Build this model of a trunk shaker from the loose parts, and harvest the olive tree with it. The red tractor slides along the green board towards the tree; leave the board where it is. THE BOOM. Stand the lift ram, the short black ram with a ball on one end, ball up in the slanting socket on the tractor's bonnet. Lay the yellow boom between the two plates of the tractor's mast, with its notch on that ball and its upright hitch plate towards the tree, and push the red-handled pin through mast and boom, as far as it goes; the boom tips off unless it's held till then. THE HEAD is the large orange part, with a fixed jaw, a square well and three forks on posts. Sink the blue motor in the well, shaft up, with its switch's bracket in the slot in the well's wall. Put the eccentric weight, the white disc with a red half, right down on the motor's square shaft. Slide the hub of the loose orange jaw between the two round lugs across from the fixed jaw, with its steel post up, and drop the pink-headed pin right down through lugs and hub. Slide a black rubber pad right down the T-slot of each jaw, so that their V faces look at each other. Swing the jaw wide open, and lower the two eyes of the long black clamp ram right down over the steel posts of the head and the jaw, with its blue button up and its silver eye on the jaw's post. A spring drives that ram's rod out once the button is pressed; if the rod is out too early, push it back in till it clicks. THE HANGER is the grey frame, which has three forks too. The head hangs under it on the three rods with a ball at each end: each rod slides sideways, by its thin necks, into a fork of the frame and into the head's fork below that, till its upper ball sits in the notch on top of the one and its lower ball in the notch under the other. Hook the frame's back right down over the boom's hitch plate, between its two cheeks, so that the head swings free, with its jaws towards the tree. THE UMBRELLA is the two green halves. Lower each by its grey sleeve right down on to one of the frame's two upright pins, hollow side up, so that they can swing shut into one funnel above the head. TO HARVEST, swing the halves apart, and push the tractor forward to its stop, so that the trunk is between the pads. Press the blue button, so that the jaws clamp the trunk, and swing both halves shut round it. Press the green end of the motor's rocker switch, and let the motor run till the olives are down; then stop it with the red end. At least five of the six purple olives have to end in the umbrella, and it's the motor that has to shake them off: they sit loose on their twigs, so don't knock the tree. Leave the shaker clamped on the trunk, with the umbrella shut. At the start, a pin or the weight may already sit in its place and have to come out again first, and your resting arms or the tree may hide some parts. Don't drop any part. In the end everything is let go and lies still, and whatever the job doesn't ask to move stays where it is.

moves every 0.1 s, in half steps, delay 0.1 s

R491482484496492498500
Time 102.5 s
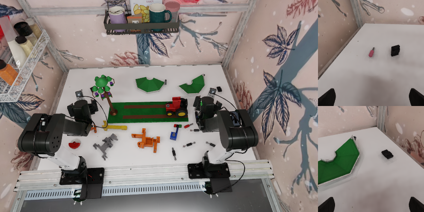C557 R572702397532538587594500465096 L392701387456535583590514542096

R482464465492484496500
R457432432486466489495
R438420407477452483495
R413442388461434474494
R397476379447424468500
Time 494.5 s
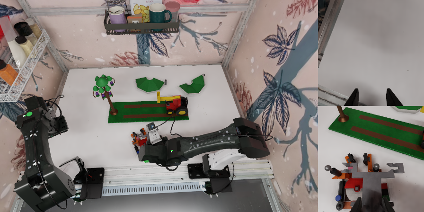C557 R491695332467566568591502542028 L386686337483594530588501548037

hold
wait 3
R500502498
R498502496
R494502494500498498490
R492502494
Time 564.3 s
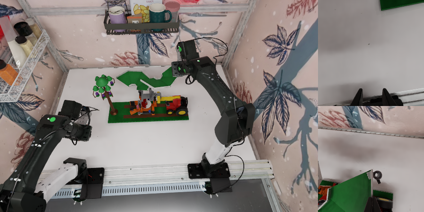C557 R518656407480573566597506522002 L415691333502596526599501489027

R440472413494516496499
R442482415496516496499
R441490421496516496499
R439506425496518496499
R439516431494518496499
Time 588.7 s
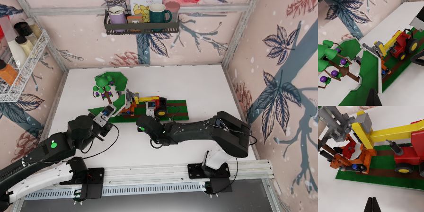C557 R475696362459548578589538523002 L448661347535535587577542452000

R422486533536514540500
R438482533529512533500
R446480534523510531500
R452478538517508527500
R460484542513506521500
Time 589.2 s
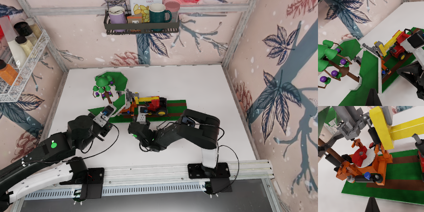C557 R464700366458533584586545526000 L448661347535535587577542452000

R474486533509506516500
R485486525507504514500
R487486513505502512500
R487488511506502510500
R490492510504502508500
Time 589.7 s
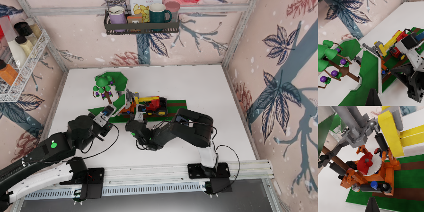C557 R462699369457529586584547526000 L448661347535535587577542452000

R490494510504502508500
R492494510502502506500
R494494506
R498494504
hold
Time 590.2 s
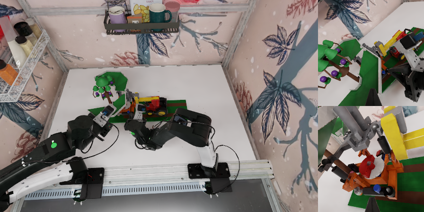C557 R461698370457526586583550526000 L448661347535535587577542452000

hold
hold
hold
R496508510
R491512520
R487514527
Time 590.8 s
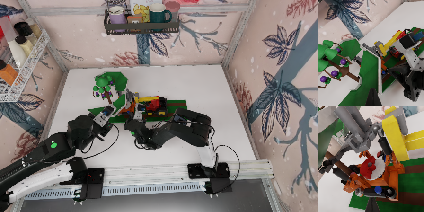C557 R461699371457526587583550526000 L448661347535535587577542452000

R485514527
R483510525
R481510519
R483508513
R488508505
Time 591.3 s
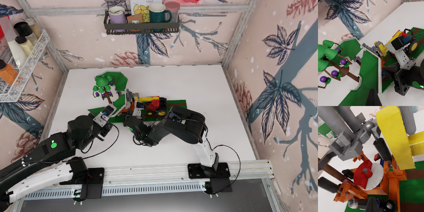C557 R459702377459527587583550524000 L448661347535535587577542452000

R492510502
R494510500
R496510500
R498510498
R498514498
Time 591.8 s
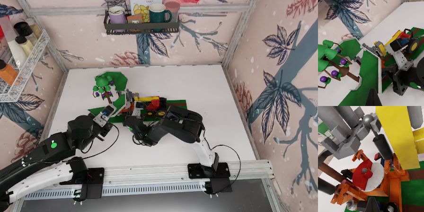C557 R458703378458526587583551525000 L448661347535535587577542452000

R500516496
R502520496
R502520496
R502520496500498494500
R504520496498498494500
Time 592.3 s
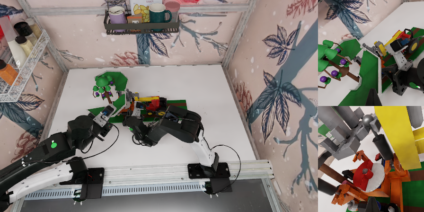C557 R458703378458524587582552525000 L448661347535535587577542452000

R504520494498496494500
R504520494498498492500
R504520494498498492500
R504520494498498492500
R504518494496498492500
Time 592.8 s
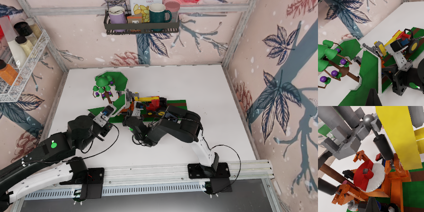C557 R457703378458523588581552526000 L448661347535535587577542452000

R504518494496498494500
R506518494496498494500
R506518496496498494500
R506516496496500494500
R504510498
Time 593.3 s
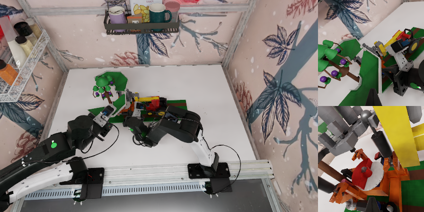C557 R458705378457524587582551526000 L448661347535535587577542452000

R502508500
R502508500
R502508498
R502508498
R502506500
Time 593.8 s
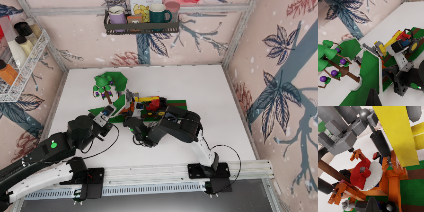C557 R458705378457524587582551526000 L448661347535535587577542452000

R502504500
hold
hold
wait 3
R502488496
R502474494
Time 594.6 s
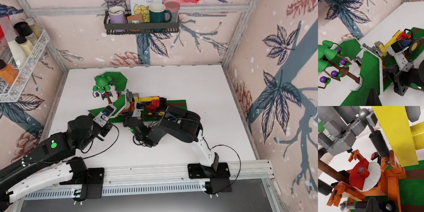C557 R458705378458525587582551525000 L448661347535535587577542452000

R511468476
R520464459
R528444455504492506500
R522404465507488516500
R515354489513480529500
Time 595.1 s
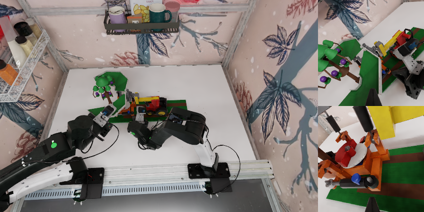C557 R466710370460538583589539525000 L448661347535535587577542452000

R508332500515474533500
R512334511513464529500
R515338517513456525500
R511348523513446523500 L510494502
R505356522513436519500 L518488507504500500500
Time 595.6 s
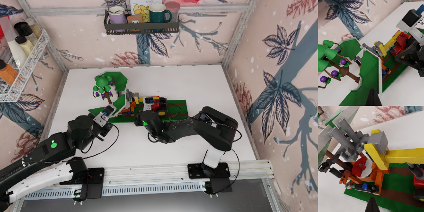C557 R473689373443536574580546539000 L448661347535535587577542452000

R497372524513430517500 L526482511
R489372524515424517500 L531472513508498498500
R475368529521420521500 L537482516512498497500
R470370533525418523500 L541494518514498493500
R462392542527418523500 L543510520514496493500
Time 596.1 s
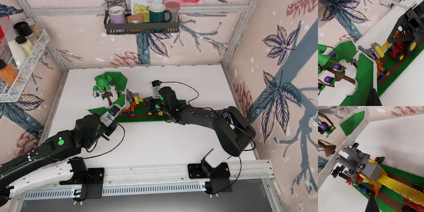C557 R479680383422540548562551559000 L454662348535534587576544452000

R460418550525418519500 L543528522514496495500
R457438556525422517500 L537532522512498495500
R457442562527426519500 L529528521512498493500
R453450562529434519500 L523522519510498492500
R453460562531444519500 L521518519510498490500
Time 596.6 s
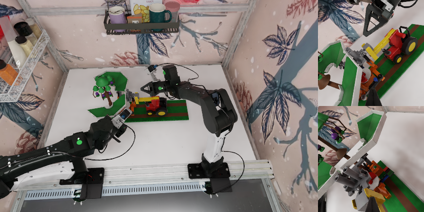C557 R473680399408538512533557576000 L460674352534533588575547453000

R454466546529456517500 L519510521508498492500
R456466536529466517500 L515502523508498492500
R459458522529476517500 L511494523506498492500
R459452516531484517500 L509492522506500494500
R465448510531488517500 L509498514
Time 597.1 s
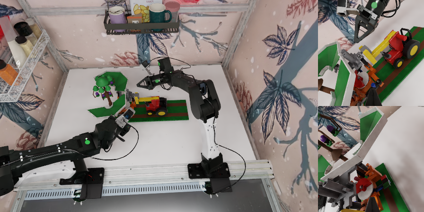C557 R468684405407536497520558579000 L463676355533530590577547456000

R469442511531490517500 L510498508
R473440513531492517500 L508500502
R475440515531492517500 L504500502
R477440515531492517500 L504502502
R477440515531492517500 L504504502
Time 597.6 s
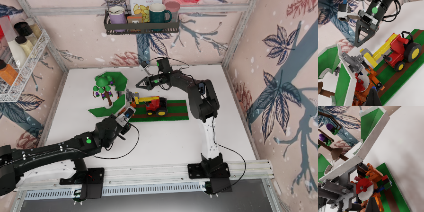C557 R467684405407536495518558580000 L463675356534528590577547456000

R479446513529494515500 L502504500
R483460511525496513500
R489470512520498511500
R493476512516500509500
R498482510512500507500
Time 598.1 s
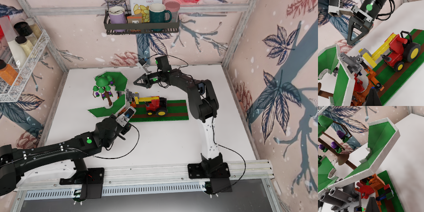C557 R464679405405531496512551585000 L464676356535528589576547455000

R500488508508502504500
R500492504
hold
hold
R504502498
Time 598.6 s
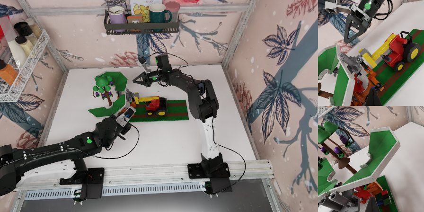C557 R463677407404529497511547588000 L464676356535528589576547455000

R504504498
R504504498
R502502498
hold
hold
hold
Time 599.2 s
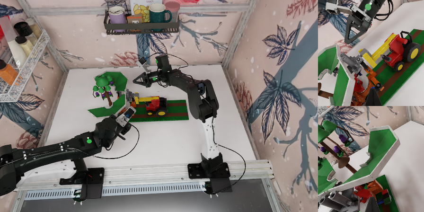C557 R463678406404529497511548587000 L464676356535528589576547455000

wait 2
R502496500
R496496498 L498500506500490500500
R490494496498500498500 L493500512498480500500
R486494493 L491500518498472500500
R480492491 L493492520500468498500
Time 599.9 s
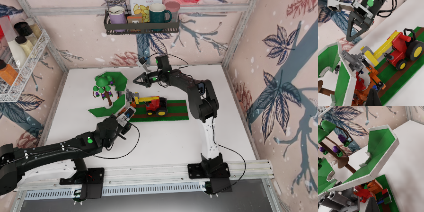C557 R463678406405530497513549586000 L462678358528530591578548460000

R478488491 L493482520502466494500
R478486493498500500500 L491480520502464494500
R480486497 L487484517502466494500
R482484499 L487486515500468496500
R482484501 L486490509500476496500
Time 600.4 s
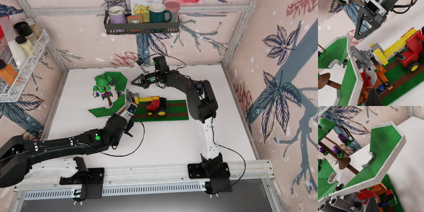C557 R460679404405531496513551585000 L461677361512529595584548475000

R484484503 L488490505500484496500
R484482505506500504500 L488492501502490498500
R484484507506500504500 L490492502502494498500
R482484507506500504500 L490492500
R480486505506498504500 L488492499
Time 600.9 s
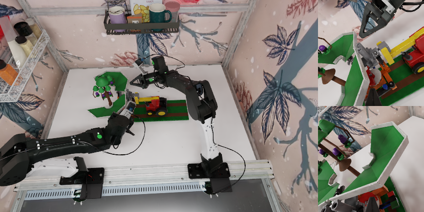C557 R459678404405531497514552585000 L460676362508529595586547479000

R480486507506498504500 L486496499
R480488507506498502500 L484500501
R482494507 L484502501
R480500507 L486502501
R482506505 L488502499
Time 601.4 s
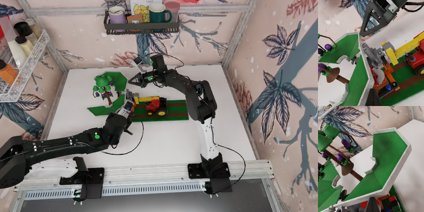C557 R457675404405530497513550586000 L457675362506528596587546481000

R480506505 L490504500
R480510505 L490504500
R480510505 L490504502
R480512505 L492504502
R480514505 L492504502
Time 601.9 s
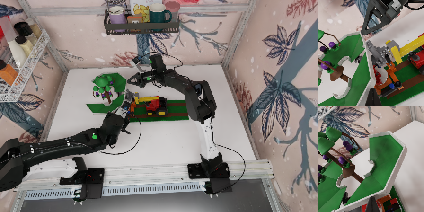C557 R456675403405530497513550586000 L455675362506528596587546482000

R480514505 L492504502
R480514507 L492504502
R480514507 L494502502
R480514507 L494502502
R480516507 L494500502
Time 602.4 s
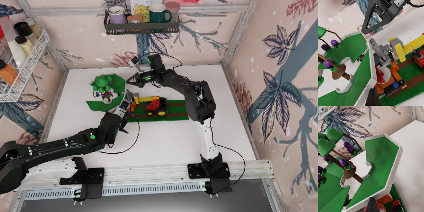C557 R455674403405530497513550586000 L453676363506528596587546481000

R480516507 L494502502
R480518507 L496500502
R480518507 L498502502
R482518509 L498500502
R482518509 L498500502
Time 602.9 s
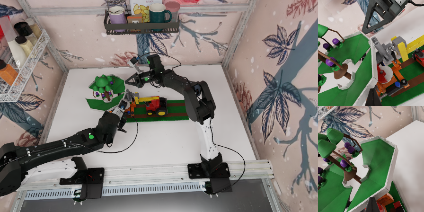C557 R454674402405530497513550586000 L451676363505529596587546481000

R482518509 L498500504
R480518507 L498500504
R480520507 L498500502
R480520507 L498498502
R482520507 L498498502
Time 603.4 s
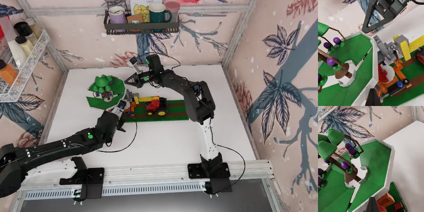C557 R453674402405530497513550586000 L450676364505529596586546481000

R482520507 L498498504
R482522509 L498500504
R484522509 L498500502
R486522509 L498500502
R486522509 L500498502
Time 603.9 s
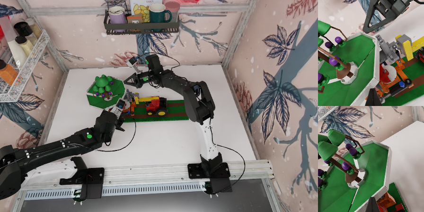C557 R452674401405530497513550586000 L449676364505529596586547481000

R486522509 L500498504
R488520507 L498498504
R492514504 L498498504
R494506500 L496498504
R496502498 L496498504
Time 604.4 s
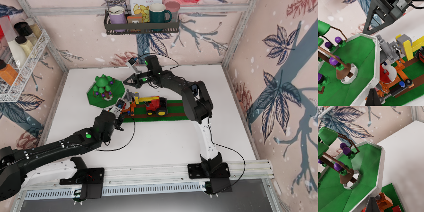C557 R451676403405530497513549586000 L448676365507529595586546480000

R496502496 L496498504
R496502496 L496498504
R496502496 L496498504
R498502496 L496500504
R498500496 L496500504
R496502496 L496500502
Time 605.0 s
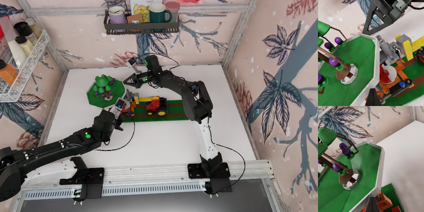C557 R451676403405530497513549586000 L448676365507529595586546479000

R496500494 L498500502
R496500494
R496500494
R496500494
R496500494
R498500496
R512500499 L501498488
R526496503 L503496476
R538496506 L506494464
R552494510 L506494456
R561510519478508493500 L506496450
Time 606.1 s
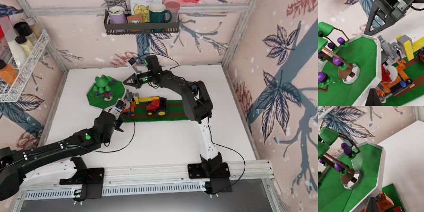C557 R451676402404529494510550586000 L449675362506527596586547482000

R567526523457516484500 L504498448
R569540525435524477500 L500496446
R563550525421528472500 L497492444
R557556523413530472500 L495488444
R557564521407530470500 L495482444
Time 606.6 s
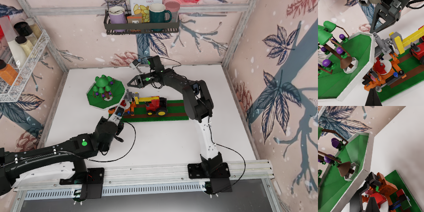C557 R456682403407536491522572566000 L449674353506527596586547481000

R561570521405532468500 L494484460
R565570521405532468500 L491492476
R553564514419528472500 L491496488
R540558508433524477500 L496494492
R520542503455518484500 L500492492
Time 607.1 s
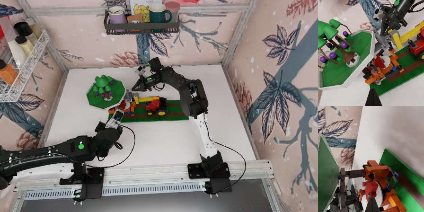C557 R461697404413546483542588520000 L448673349505528596586548482000

R506528504472514491500 L502492492
R506510506486510495500 L502492492
R510500510494508498500 L504494494
R519498517498508498500 L504498496
R527500521498508498500
